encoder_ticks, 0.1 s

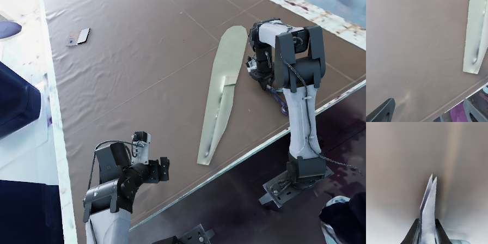R joints -23 136 111 -81 6 -19, 354 -395 19, -30 2 -95, -5 -100 -1, 18. L joints -13 61 52 -50 11 16, 253 149 162, 44 -27 -86, -52 -85 1, 92. Camera 0 11 705, 52 -2 -85, -45 -86 -25
1791,3601,3311,1131,2119,1829,18,1905,2743,2635,1477,2170,2233,92

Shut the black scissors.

1791,3597,3310,1143,2113,1833,0,1905,2743,2635,1477,2170,2233,92
